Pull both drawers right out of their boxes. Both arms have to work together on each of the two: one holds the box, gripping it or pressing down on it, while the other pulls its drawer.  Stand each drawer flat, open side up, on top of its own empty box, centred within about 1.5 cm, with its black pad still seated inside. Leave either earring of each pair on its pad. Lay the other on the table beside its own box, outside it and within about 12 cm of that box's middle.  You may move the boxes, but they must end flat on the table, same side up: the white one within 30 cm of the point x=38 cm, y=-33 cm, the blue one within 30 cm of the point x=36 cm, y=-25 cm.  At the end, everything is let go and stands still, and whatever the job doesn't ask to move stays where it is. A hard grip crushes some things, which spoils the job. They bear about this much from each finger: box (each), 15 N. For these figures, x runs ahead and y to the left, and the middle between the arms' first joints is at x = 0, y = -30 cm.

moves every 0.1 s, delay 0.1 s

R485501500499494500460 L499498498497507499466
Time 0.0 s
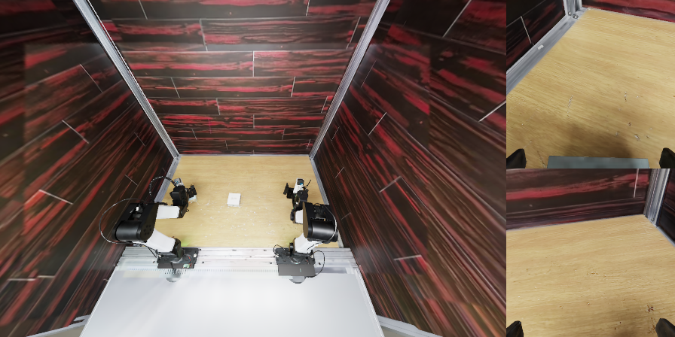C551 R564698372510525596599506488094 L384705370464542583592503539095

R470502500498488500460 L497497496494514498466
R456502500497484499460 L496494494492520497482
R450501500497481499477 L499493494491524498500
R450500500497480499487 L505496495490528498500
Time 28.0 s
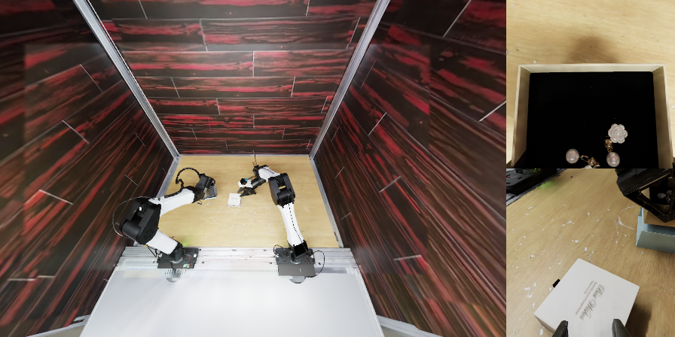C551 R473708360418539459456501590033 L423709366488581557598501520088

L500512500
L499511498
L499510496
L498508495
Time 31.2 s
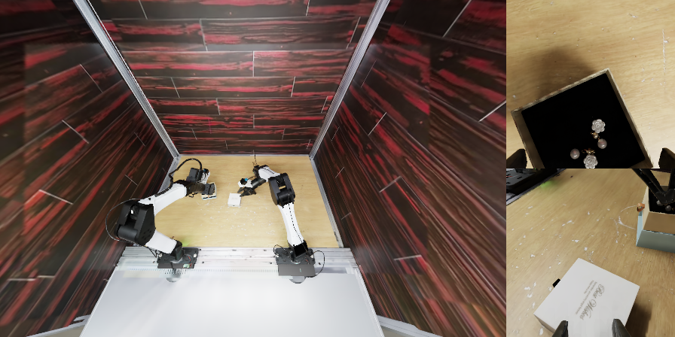C551 R473708360418539459456501590033 L423703368513586549597500475094

L506491509503506499500
L505489508504504499500
L505489509504502499500
L504489509504501498500
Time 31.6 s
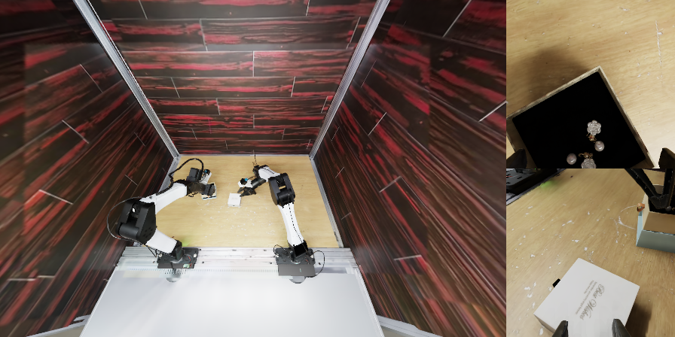C551 R473708360418539459456501590033 L424703368516587548595500469094

L504490508503501498500
L502494505
L501497502
hold
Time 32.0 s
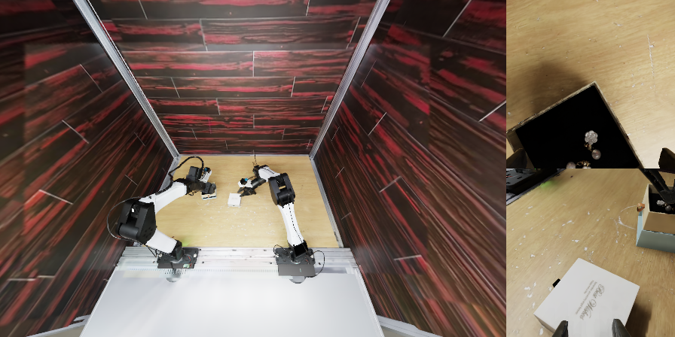C551 R473708360418539459456501590033 L425701370518585550595499467094

hold
hold
L499500499500499500460
L499500499500499500460
L499500499500499500460
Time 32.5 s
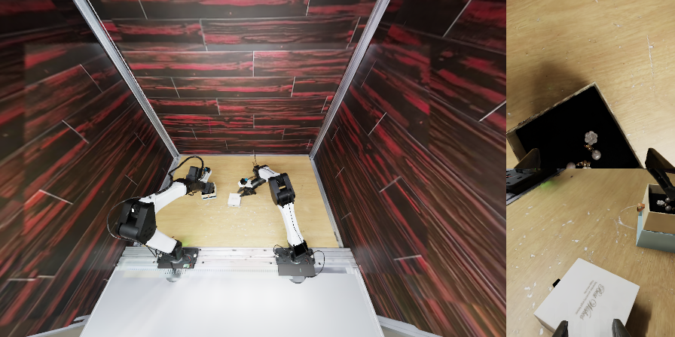C551 R473708360418539459456501590033 L425701370518585550594499467065

L499501499500499500467
L500507503500499500477
L501512506500499500493
L501513506
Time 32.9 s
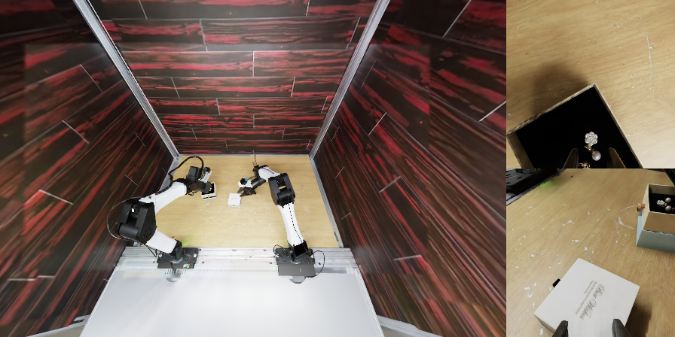C551 R473708360418539459456501590033 L425701371518584550594499467023

L500515504
L500514502
L500513501
L499516498
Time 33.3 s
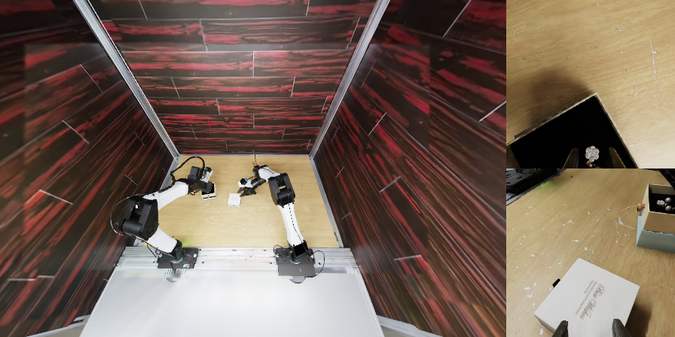C551 R473708360418539459456501590033 L426703373519584551594499467023

L498518496
L498517495
L498517496
L498516496
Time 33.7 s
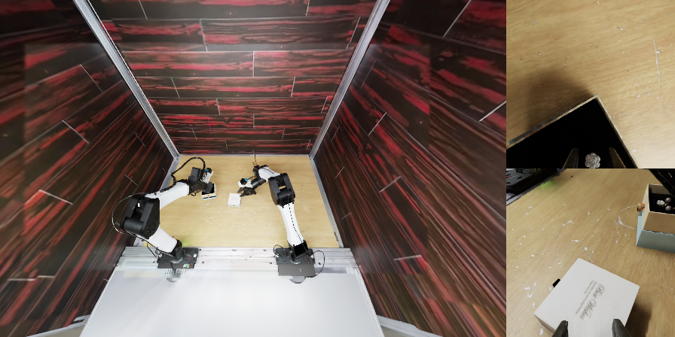C551 R473708360418539459456501590033 L426706373519584551594499467023

L498514496
L498513495
L498511495
L498510495
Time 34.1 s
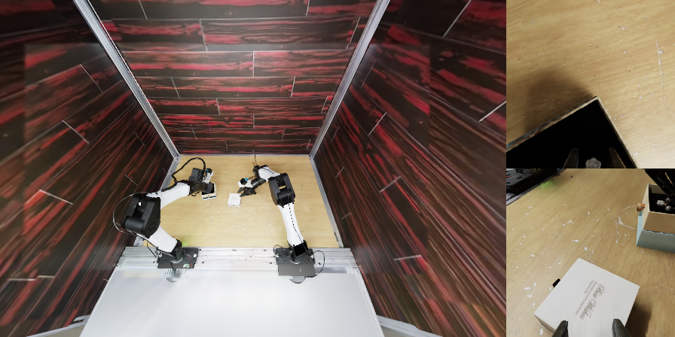C551 R473708360418539459456501590033 L426707373519583552594499467023

L498511494
L498511494
L498509495
L499505497
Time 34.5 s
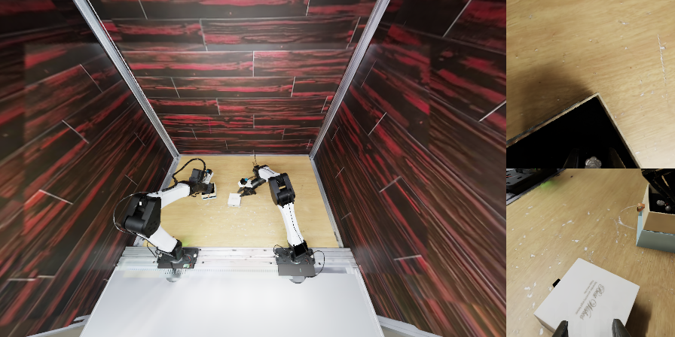C551 R473708360418539459456501590033 L426709372518584551594499467023

hold
hold
hold
L500502499
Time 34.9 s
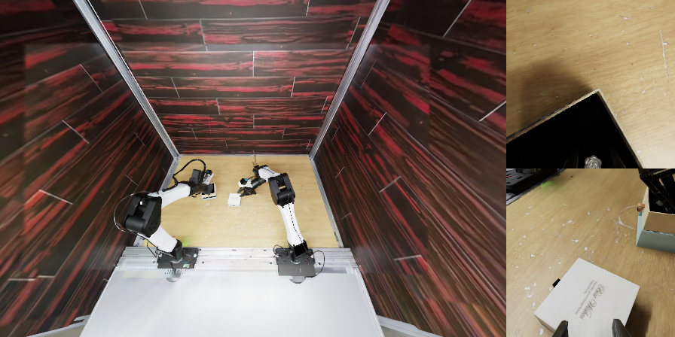C551 R473708360418539459456501590033 L426709372518585550595499468023

L500503499
L500502500
hold
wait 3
L500501500500501501486
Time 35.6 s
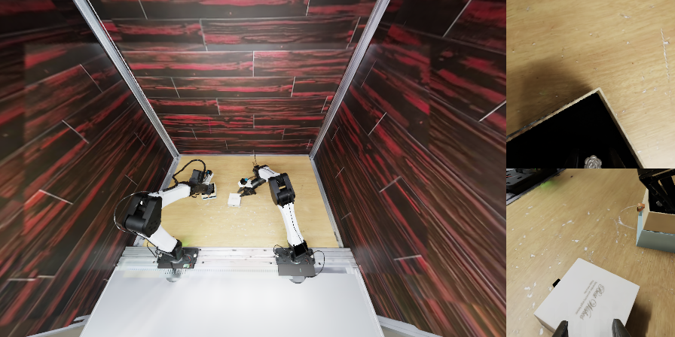C551 R473708360418539459456501590033 L426710372518585550595499468023

L500500500500501501486
L500500500500501501494
hold
hold
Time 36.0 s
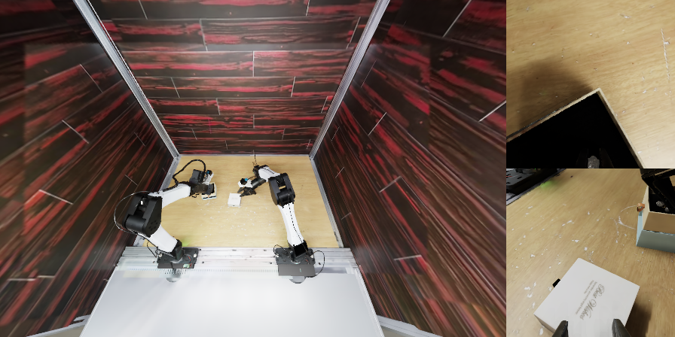C551 R473708360418539459456501590033 L426710372518585550595499468010

hold
L500486500
L500471500
L500460497500499500500
L501451494502497500500
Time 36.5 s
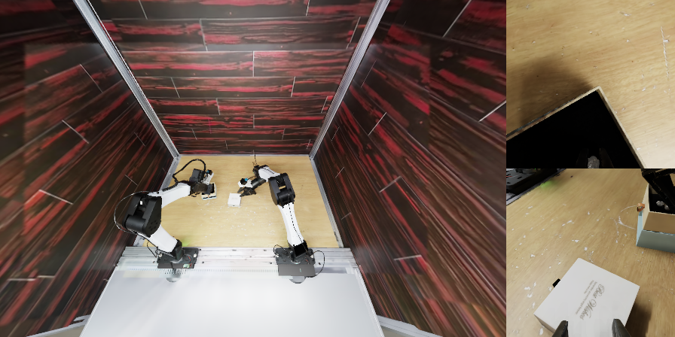C551 R473708360418539459456501590033 L426708372518586548595499468010

L501460479502489500500
L501474467502481500500
L501488456500476499500
L497498452499472499500
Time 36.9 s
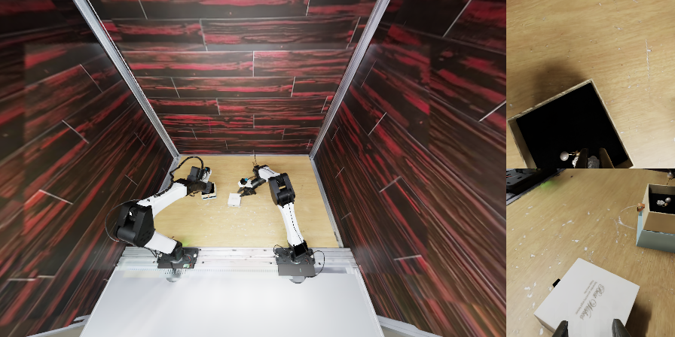C551 R473708360418539459456501590033 L427698366513584552597500475010

L493502457500469499500
L491504462501468500500
L491514473502475500500
L489524482502482500500
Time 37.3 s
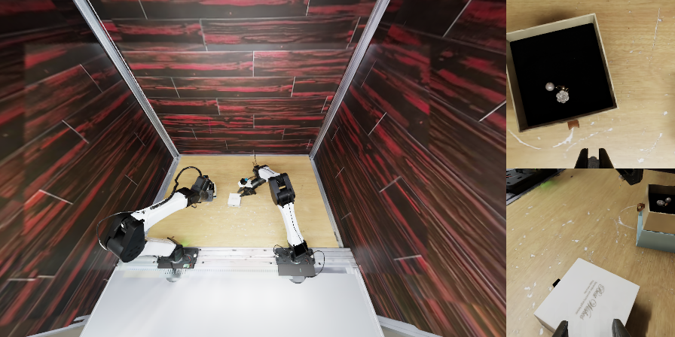C551 R473708360418539459456501590033 L429701353501586551600500498010

L490531491503488499500
L494529500505492499500
L500519506506495498500
L502515509506497498500
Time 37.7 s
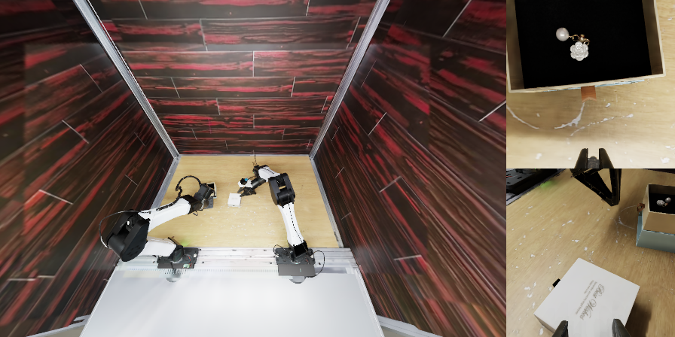C551 R473708360418539459456501590033 L426714347494587548600502508010

L502511509506497498500
L501513507505498498500
L500512505504498499500
L501508505504498499500
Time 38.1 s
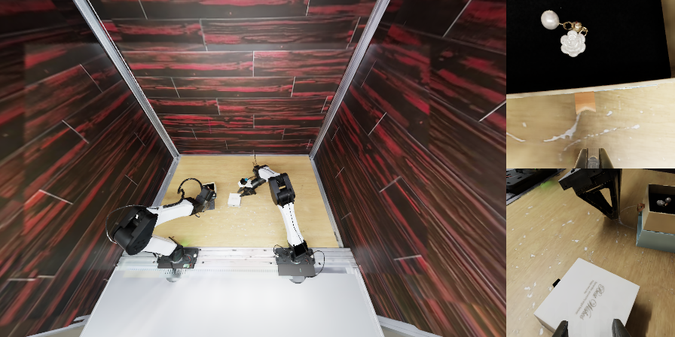C551 R473708360418539459456501590033 L426718348495586550600501509010

L501506505504498499500
L500505504503498499500
L499506502503498500500
L499507502502498500500
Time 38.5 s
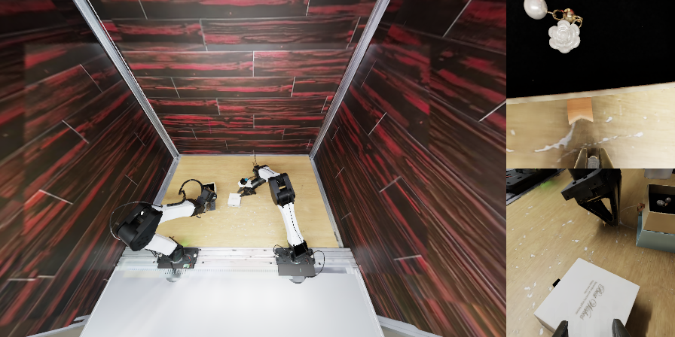C551 R473708360418539459456501590033 L427721349495586551600500509010

L499506501
L499503501502498500500
L498502499
L497502497
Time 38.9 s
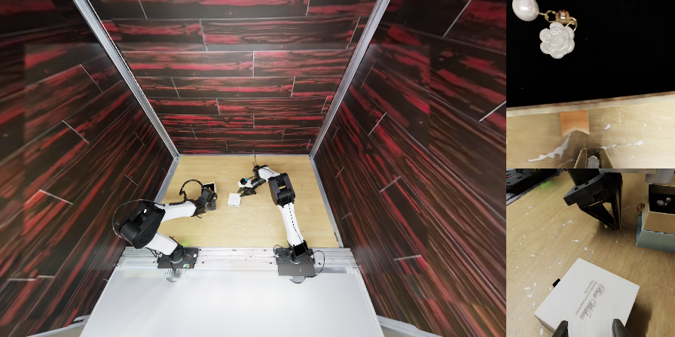C551 R473708360418539459456501590033 L427722350496585553600500509010

L497502497
L498502497
L497502497
L497502497
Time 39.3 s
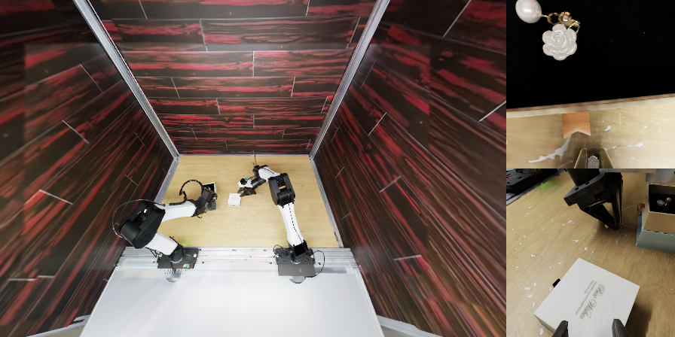C551 R473708360418540459456501590033 L427722350495584554600499510010

L497502497
L498502496
L498502497
L498502496
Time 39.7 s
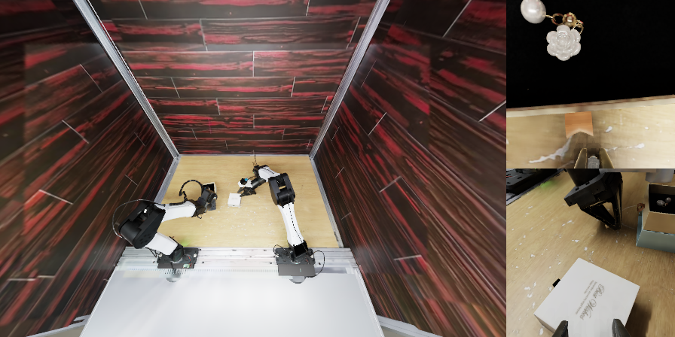C551 R473708360418540459456501590033 L427722350495584554599499511010

L498502496
L499502496
L499502497
L499502497499500500516
L499502497499500500516
L499502497499500500510
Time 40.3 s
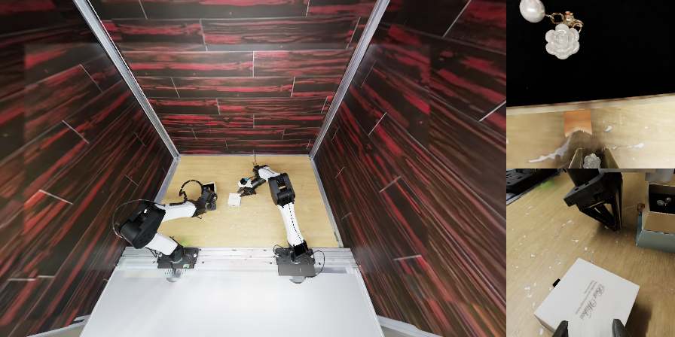C551 R473708360418539459456501590033 L427722350495584554599499510020

L499502497
L499492498
L499482498
L509472495496502499500
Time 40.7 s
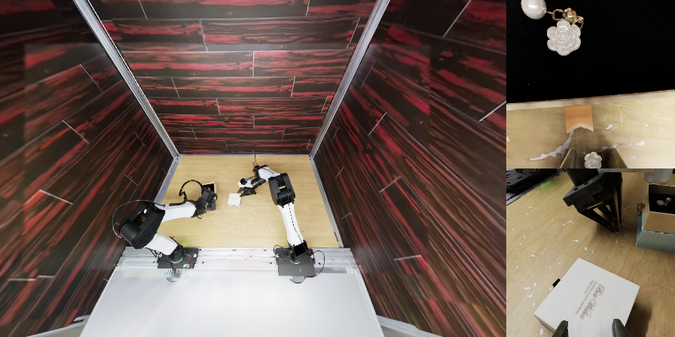C551 R473708360418539459456501590033 L426722348493585552599501511026

L523462497495504498500
L536453502496505495500
L541452501496505494500
L541461495494504494500
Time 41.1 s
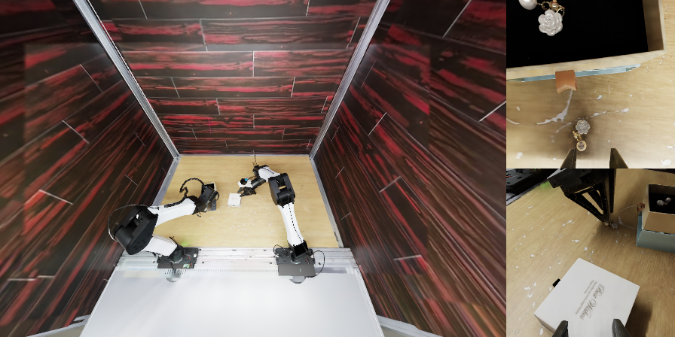C551 R473708360418540459456501590033 L430715345493589545600504507026

L542470491492504495500
L544479490498504496500
L544488491504504496500
L543493493514504496500
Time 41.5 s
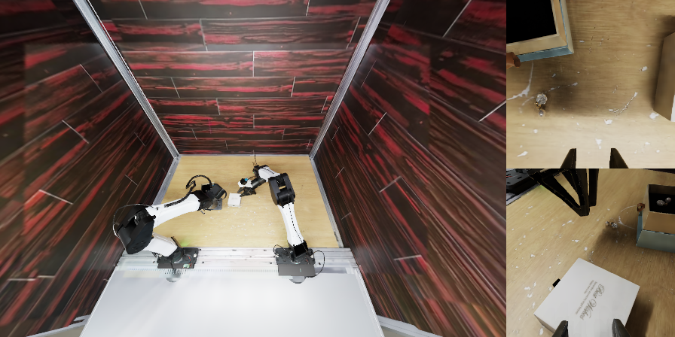C551 R473708360418540459456501590033 L442708340497592538600503500026

L542491500524503496500
L538493505528501495500
L536490511529500493500
L534487516528499491500
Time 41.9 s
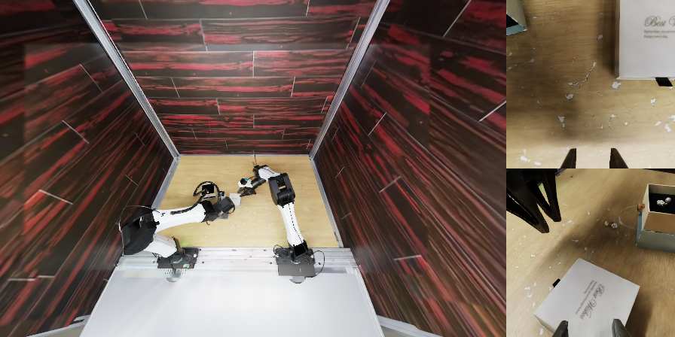C551 R473708360418540459456501590033 L451711332499587549599507491026

L527485519522497491500
L525485518520498491500
L525485516518498491500
L524488513516499492500
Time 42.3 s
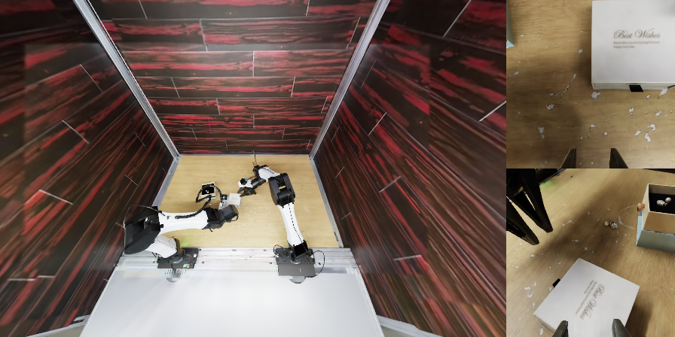C551 R473708360418540459456501590033 L456711333500578562599506491026

L525488511515500492500
L523488511515500492500
L523487510514500492500
L523487509514500492500
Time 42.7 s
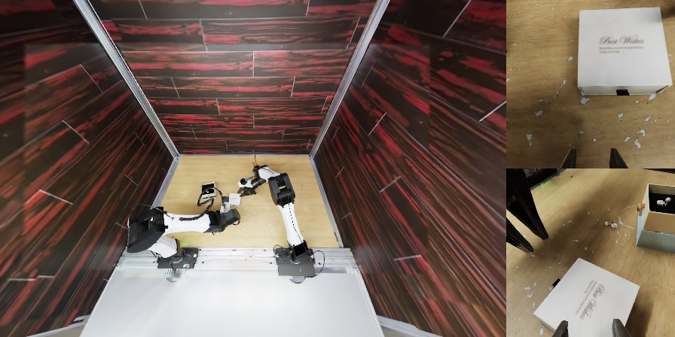C551 R473708360418540459456501590033 L459713332502573569599507490026

L521486510512499492500
L517486510510499492500
L515486511508498492500
L514487510507498492500
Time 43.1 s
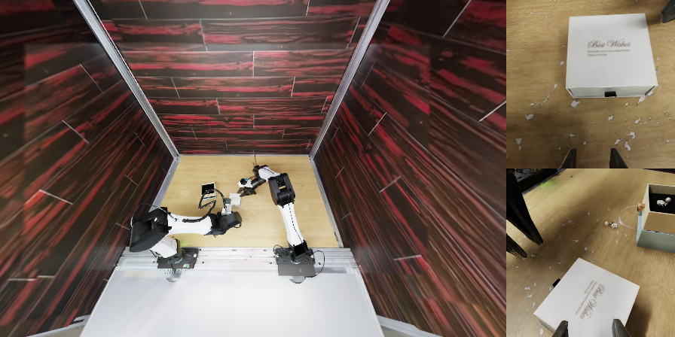C551 R473708360418540459456501590033 L461713332503569573599506489026

L513487509506499493500
L513487509506499493500
L512489508505499494500
L510491506504500495500
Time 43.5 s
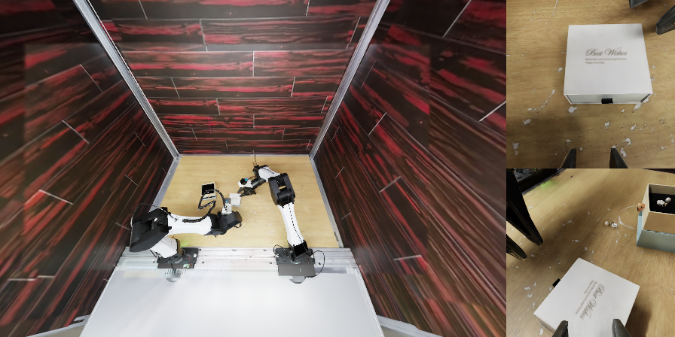C551 R473708360418540459456501590033 L462711333505566575599504491026

L508493504503500497500
L506495503
L504497501
L502499500
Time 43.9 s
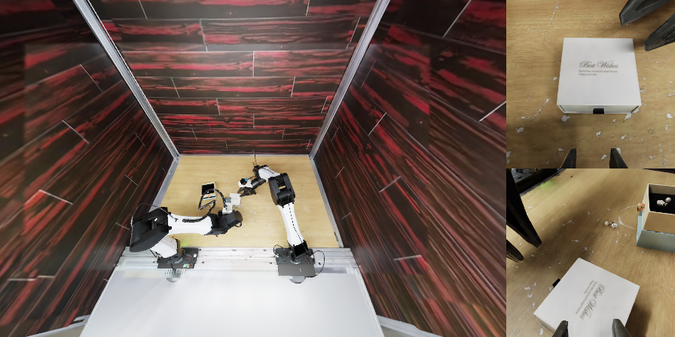C551 R473708360418540459456501590033 L464710335506564577600500491026

hold
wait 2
R496506499500501500500 L501507504
R492512497 L502515508
R490515497501502500500 L503520511
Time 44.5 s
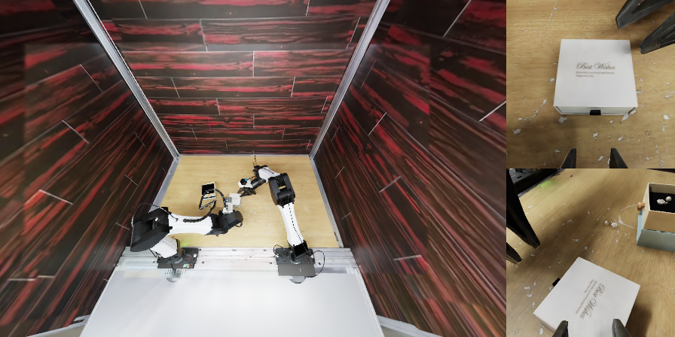C551 R473709360418540459457502590033 L465711335507563577600500491026

R488513498 L503519513499502499500
R488508500503502501500 L502514511
R491503503503501501500 L502512509499502498500
R494502504503501500500 L501513506498503499500
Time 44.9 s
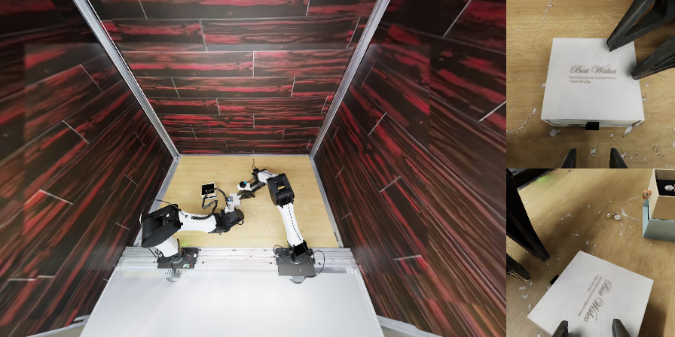C551 R471714358417539460458504591033 L466715339506562578600501491026

R495504503503500499500 L499515505497503500500
R496503502503500499500 L498512503497502500500
R497506501 L498510502497502500500
R498508501 L498509503497502501500
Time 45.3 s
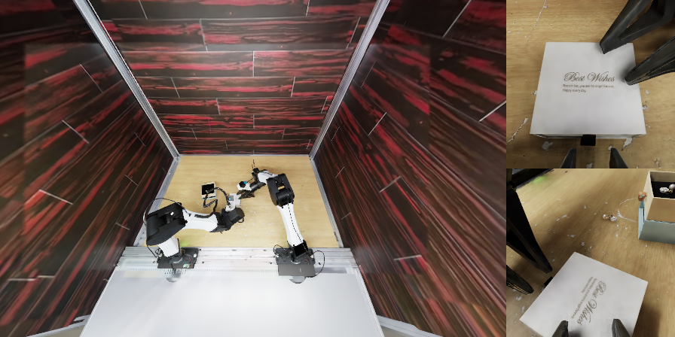C551 R471714359416538461459502591033 L467717341507562578600500491026

R499510501 L498509505497502501500
R499513500 L498508507497502500500
R499513500 L500506504498502500500
R499512500 L502504502498502499500
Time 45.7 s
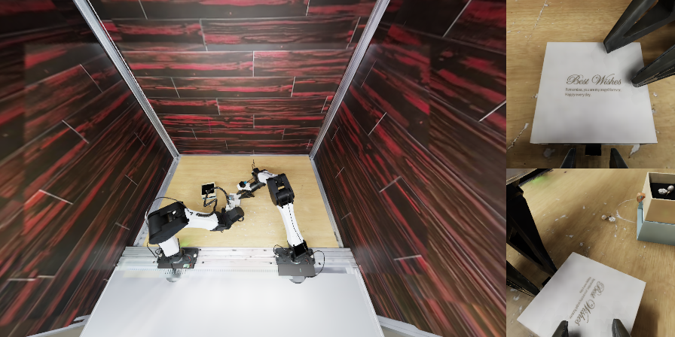C551 R470714359416538462459501591033 L466718343506563578600501491026

R500512500 L502504500498503499500
R500513500 L502503500498502499500
R500512500 L501504499498502499500
R500512500 L500504499497502499500
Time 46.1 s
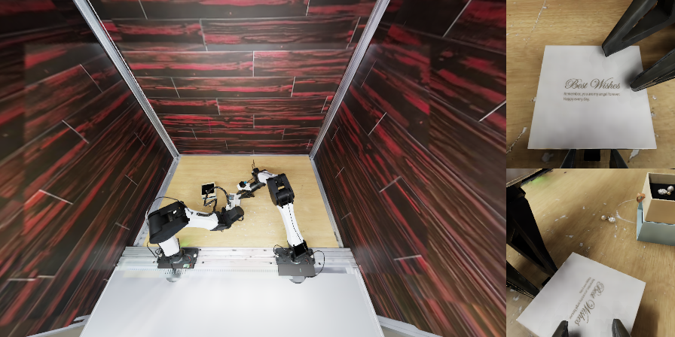C551 R470714359416538462459501591033 L466718343507562578600501490026

R500512500 L500504499
R500512500 L499503499
R500512499 L499502499
R500511499501500497500 L498502499
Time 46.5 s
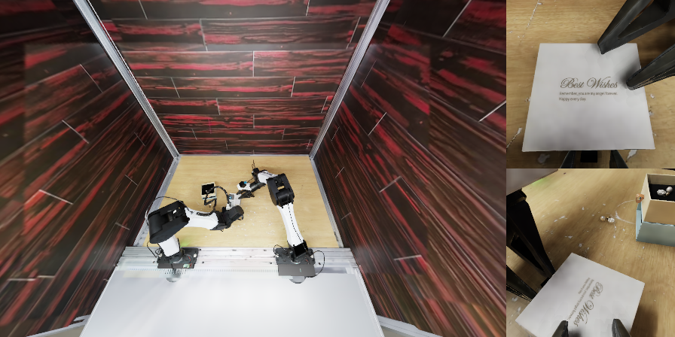C551 R470714359415537462459501591033 L466719343509564577599500489026

R500511499501499497500 L498501499
R501511499501499497500 L498501499
R501511499501499497500
R501511499501499497500
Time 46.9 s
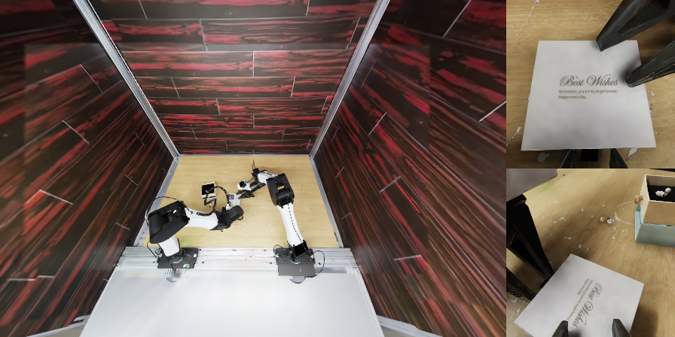C551 R470714359415536462460501592033 L466719343509564576599500489026

R501511499501499497500
R501511499501499497500 L498499500501500500483
R501511499501499497500 L497499500501500500483
R501511499501499497500 L497499501501500500492
R501511499501499497500 L498498501
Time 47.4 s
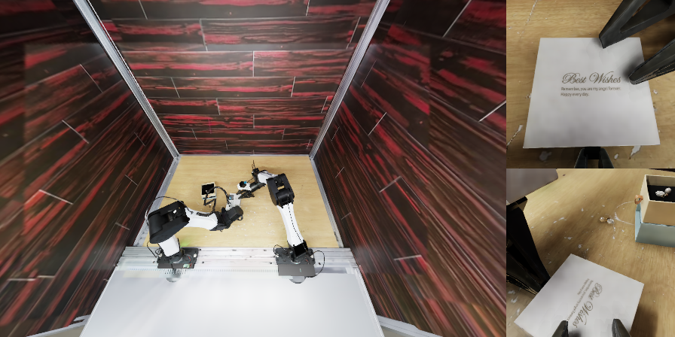C551 R470714359415536462460501592033 L466720343509564576599500488010

R501511499501499496500 L498498497
R501511499501499496500 L498498494
R501511499501499497500 L497498486
R501511499501499497500 L496498479
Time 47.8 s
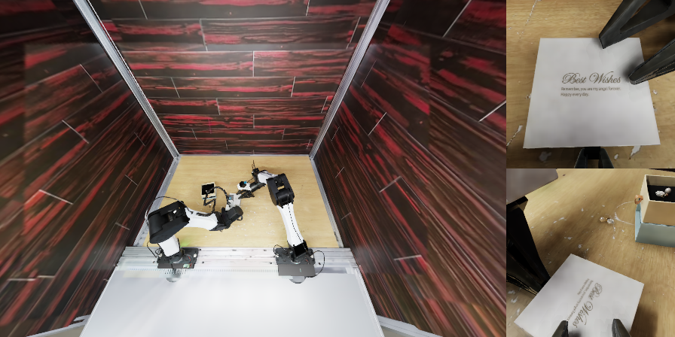C551 R470714359415536462460501592033 L466720343509564576599500488010

R501511499501499497500 L494499473
R501511499501499496500 L493498472
R501511499501499496500 L493498472
R501511499501499496500 L492498471500497501500
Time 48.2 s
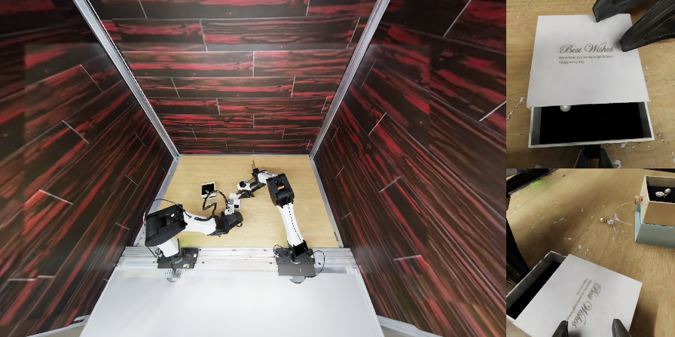C551 R470714359415536462460501592033 L466720335511564576599500487011

R501511499501499496500 L491498474500497501500
R501511499501499496500 L491498477500496501500
R501511499501499496500 L491497481500496501500
R501511499501499496500 L491497488501496501500
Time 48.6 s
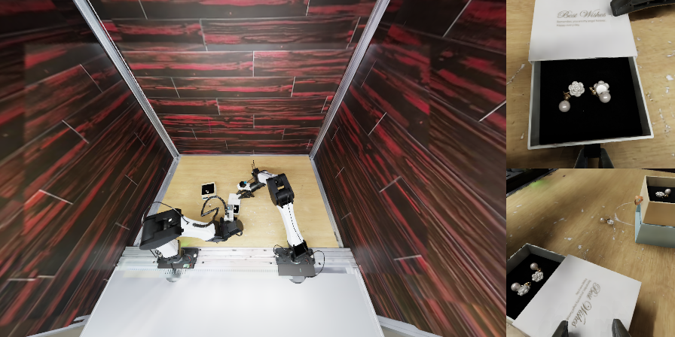C551 R470714359415536462460501592033 L466720327511564576599499487011

R501511499501499496500 L491497490501497502500
R501511499501499496500 L491497491501497502500
R501511499501499496500 L491497490501498502500
R501511499501499496500 L491497489
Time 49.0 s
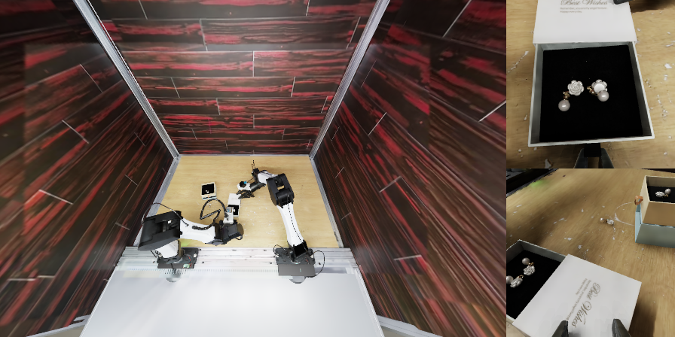C551 R470714359415536462460501592033 L465720324510565576599499488011

R501511499501499496500 L491497489
R501511499501499496500 L492496491501498502500
R501511499501499496500 L492496494502498502500
R501511499501499496500 L493496497502498501500
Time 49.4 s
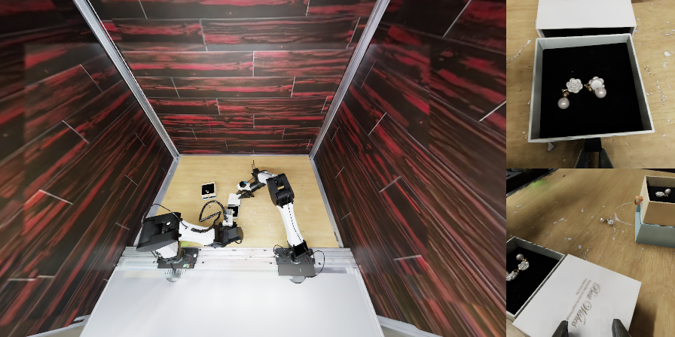C551 R470714359415536462460501592033 L464721321510565575599500488010

R501511499501499496500 L495495499502498500500
R501511499501499496500 L496494500502498500500
R501511499501499496500 L497493501503498500500
R501511499501499496500 L497493501503498500500
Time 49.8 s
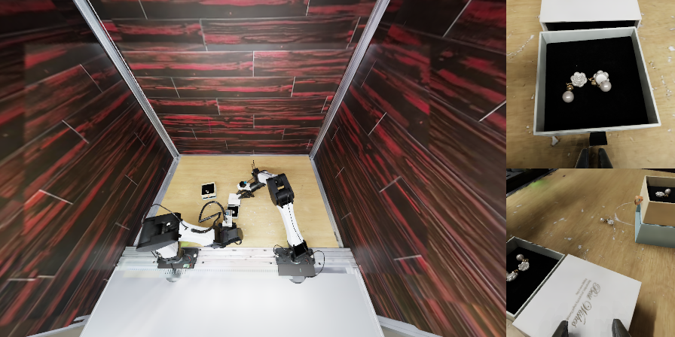C551 R470714359415536462460501592033 L464721321509566575599500488010

R501511499501499496500 L498494501
R501511499501499496500 L499495501
R501511499501499496500 L499497501
R501511499501499496500 L500498500
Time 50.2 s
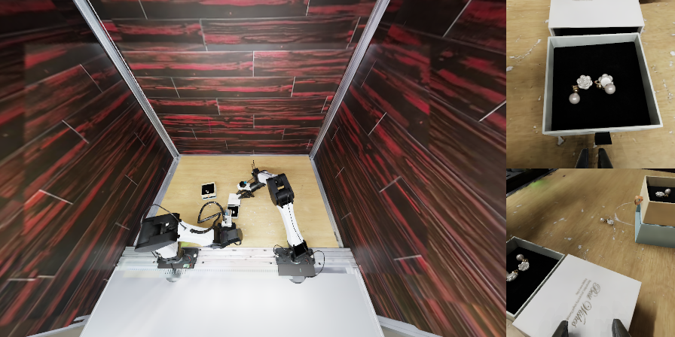C551 R470714359415536462460501592033 L463720321508564576599500489010

R501511499501499496500
R501511499501499496500
R501511499501499496500
R501511499501499496500
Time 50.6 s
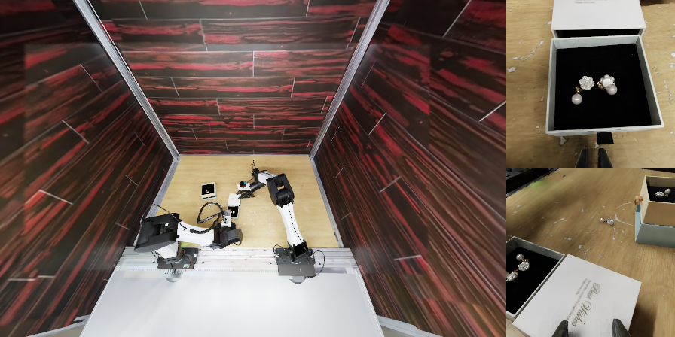C551 R470714359415536462460501592033 L462720321507564577599501490010

R501503499501499496500 L503500500499500500540
R501495499501499496500 L504500499499500500540
R501486499501499496500 L505500499499500500540
R501477499501499496500 L506500499500500500540
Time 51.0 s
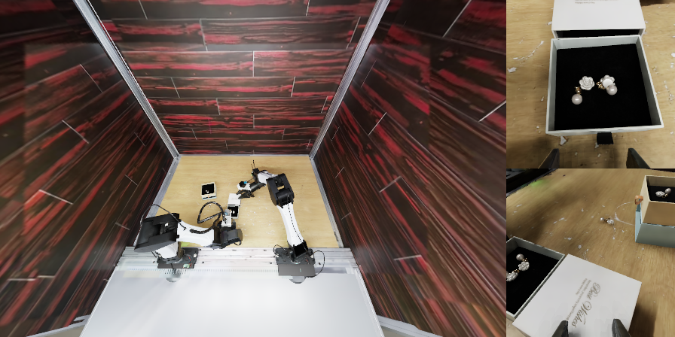C551 R470714359415536462460501591033 L463719321507564577599501490053

R507475502501499497500 L505501499500500500536
R512474505 L504502499500500500517
R516472508 L502503505
R517470510 L502503511
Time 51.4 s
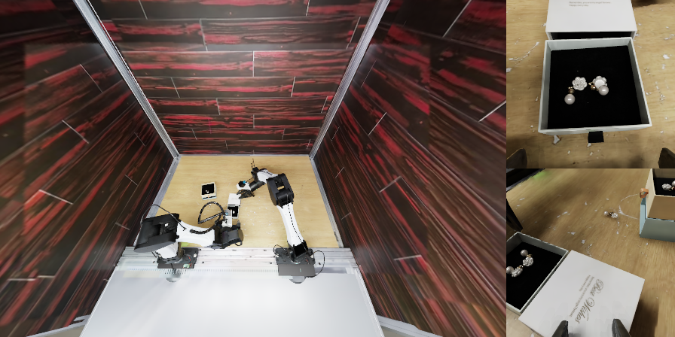C551 R471713359418542461458503591033 L464719320508563577599500490093

R519472511500501503500 L503504516497500501500
R519475509499501503500 L503505520494500502500
R517478506498500503500 L505507519489500502500
R515479505497500503500 L507509515485501501500
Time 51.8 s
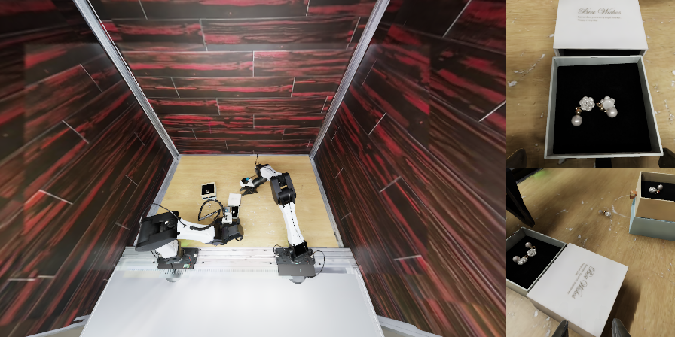C551 R476709363418543462458500591033 L463718326506564577600499493094

R512479504497500503500 L506512510484502502500
R509480502497501503500 L503514503486503504500
R507480501498501503500 L502516500487504504500
R507480502498501503500 L502516500487504504500
